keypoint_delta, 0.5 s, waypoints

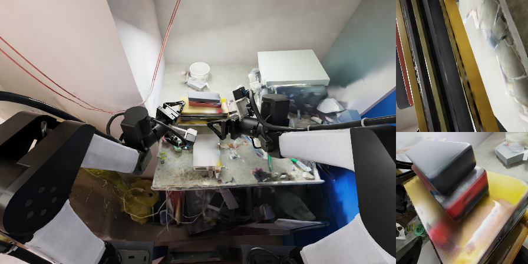R 69 460 348, -75 39 53, 66 36 66, 92. L -62 441 380, 56 18 81, -27 96 -3, 50. Camera 516, 0 84 55, 100 1 0

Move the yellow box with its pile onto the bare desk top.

R498518544504509505508492509 L511515548500501498500510499
